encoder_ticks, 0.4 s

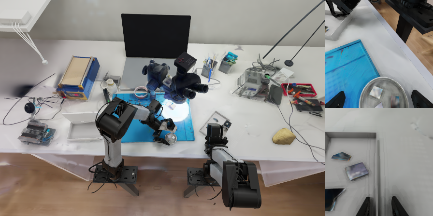R joints 0 60 4 5 29 28, 218 -313 19, 56 -49 -67, -64 -77 2, 32. L joints -29 108 50 -21 55 80, 201 -44 30, -32 -76 -57, -91 41 -3, 93. Camera -171 4 928, 52 1 -85, 3 -100 1
2044,2726,2097,2107,2378,2366,32,1713,3282,2611,1806,2675,2959,93

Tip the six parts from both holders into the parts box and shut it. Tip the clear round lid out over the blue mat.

2042,2729,2096,2118,2360,2363,33,1711,3294,2600,1809,2675,2960,93
